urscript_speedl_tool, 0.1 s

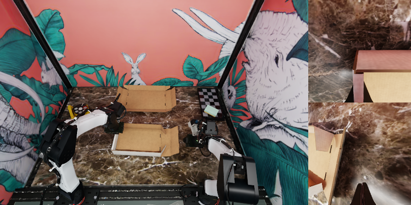R 180 825 405, -49 77 42, 87 46 18, 0. L -218 837 461, -1 99 17, 100 2 -5, 8. Camera 870, 0 77 64, 100 0 0

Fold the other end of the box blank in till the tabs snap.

speedl(in_tool([-0.012, 0.014, 0.026, 0.03, 0.01, -0.01]), a=5) # right
rq_move(255) # right
speedl(in_tool([0.000, 0.000, 0.000, 0.00, 0.00, 0.00]), a=5) # left
rq_move(255) # left
